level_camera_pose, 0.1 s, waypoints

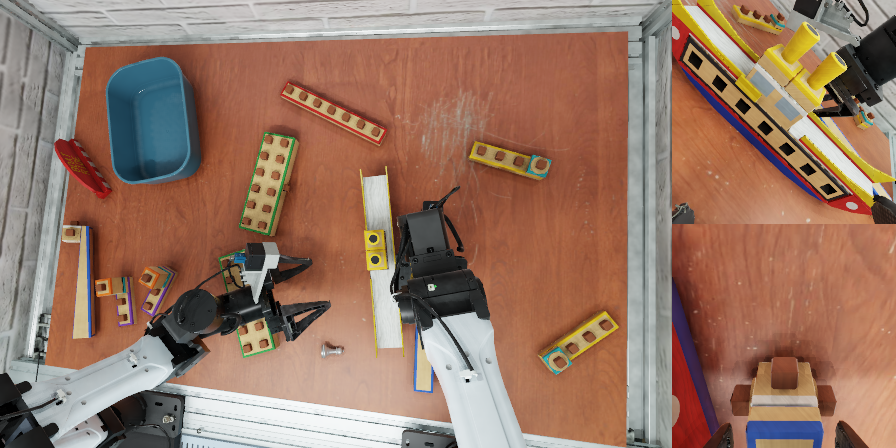R 46 653 -19, 1 99 10, 100 -1 -5, 56. L -141 613 -39, 90 30 31, 43 -62 -66, 93. Camera 696, -16 98 10, 99 17 0
R511663245501599510600499495056 L465653240590530531543438434093

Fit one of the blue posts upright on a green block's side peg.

R512662246501599511600500495057 L465653240590530531543438434094
